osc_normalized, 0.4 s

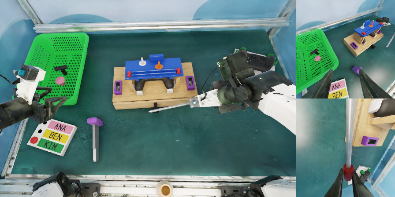R 311 -197 123, 38 9 -92, 90 21 39, 19. L 264 313 236, 71 -42 -57, -51 -86 0, 59. Camera 2 6 708, 47 5 -88, 2 -100 -5

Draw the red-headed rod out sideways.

[-0.125, 0.236, -0.093, -0.031, 0.138, 0.056, 0.90, 0.000, 0.000, 0.000, 0.000, 0.000, 0.000, -0.32]
